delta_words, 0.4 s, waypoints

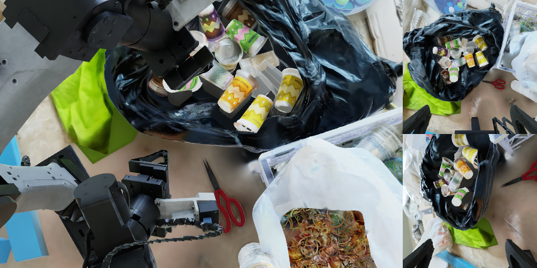R -63 775 117, 28 70 66, 2 68 -73, 85. L -21 584 276, 40 88 25, 56 -2 -83, 93. Camera 1049, 0 97 24, 100 0 0

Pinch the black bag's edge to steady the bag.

R right 14 down 128 away 61 tipaway 12 cw 8 tipleft 5 close 1
